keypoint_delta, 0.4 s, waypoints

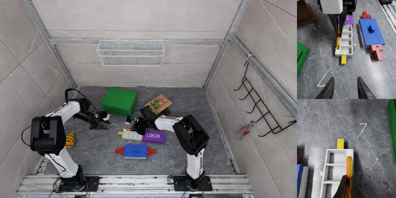R -93 824 439, -72 69 8, 11 -1 99, 5. L -245 760 430, 76 64 -8, -11 0 -99, 36. Camera 877, 1 76 65, 100 -1 0

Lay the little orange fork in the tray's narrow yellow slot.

R496513503502501507501501498 L500500500500499495500500504
